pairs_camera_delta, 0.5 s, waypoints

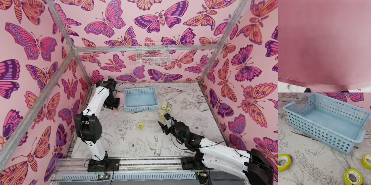R 163 194 803, -49 -36 79, 81 -52 27, 56. L -178 116 847, 7 62 78, 100 -1 -8, 32. Camera 895, -1 -64 -77

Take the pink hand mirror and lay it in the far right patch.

R: position x=-60 y=+23 z=-23 rotation rx=+2.5 ry=-6.2 rz=-4.4 grip=-1 | L: position x=+78 y=+33 z=-24 rotation rx=-6.7 ry=-16.2 rz=-23.4 grip=-32
